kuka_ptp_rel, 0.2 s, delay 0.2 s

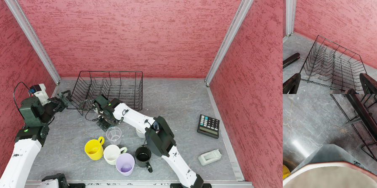R joints 53 135 123 -58 1 0, 331 125 77, 21 26 -94, 79 -61 1, 79. L joints 9 57 47 -6 12 -27, 362 324 286, 96 -6 -28, 8 -88 48, 99. Camera -107 -58 879, 63 -1 -78, 0 -100 1

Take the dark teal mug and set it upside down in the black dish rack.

R: PTP_REL {A1 0.02, A2 -0.97, A3 0.40, A4 0.24, A5 -0.21, A6 -0.15}
R: GRIP(37.9)
L: PTP_REL {A1 -0.33, A2 0.83, A3 1.50, A4 -2.12, A5 2.22, A6 -2.89}
